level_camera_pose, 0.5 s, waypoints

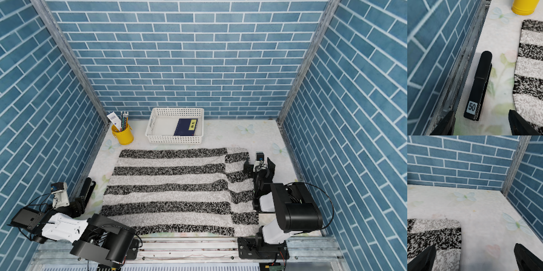R 270 763 489, 15 17 97, 98 -14 -12, 92. L -545 762 286, -24 62 75, 96 4 27, 64. Camera 871, 0 76 65, 100 0 0
R567691372515517597598486488092 L364691321476562575596504527064

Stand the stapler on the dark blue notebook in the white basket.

L365694322480561577597500526065
